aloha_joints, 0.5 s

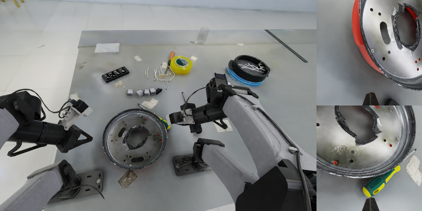R joints -16 49 32 -69 -41 -115, 140 -150 100, 22 62 -75, 94 6 33, 0. L joints 15 55 34 -73 38 57, 126 163 92, 10 -60 -79, -67 -63 39, 0. Camera -80 1 555, 55 -18 -81, -19 -98 9
[0.258, 0.959, 0.601, -1.276, 0.658, 0.995, 0.00, -0.286, 0.858, 0.562, -1.206, -0.711, -2.004, 0.00]

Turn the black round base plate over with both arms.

[0.248, 0.949, 0.584, -1.286, 0.718, 1.031, 0.00, -0.262, 0.840, 0.541, -1.208, -0.730, -2.024, 0.00]
